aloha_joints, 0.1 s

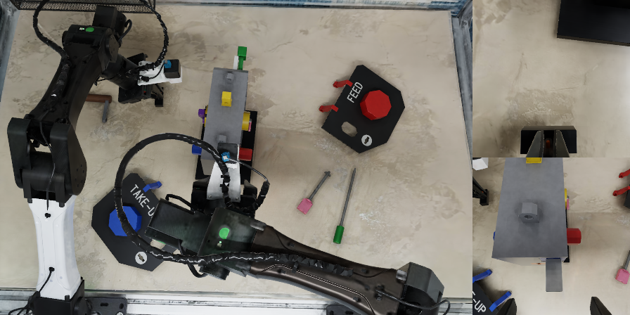R joints 70 101 93 -69 43 70, 228 5 222, 69 -6 -72, -8 -100 1, 61. L joints -6 140 122 -68 29 81, 479 174 59, 1 -50 -87, -100 -4 1, 6. Camera 33 -11 1002, 30 0 -95, 3 -100 1
[-0.104, 2.436, 2.122, -1.181, 0.514, 1.417, 0.07, 1.227, 1.757, 1.626, -1.203, 0.742, 1.223, 0.64]

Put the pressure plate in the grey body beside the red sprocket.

[-0.104, 2.409, 2.116, -1.180, 0.513, 1.420, 0.00, 1.227, 1.757, 1.626, -1.203, 0.742, 1.223, 0.66]
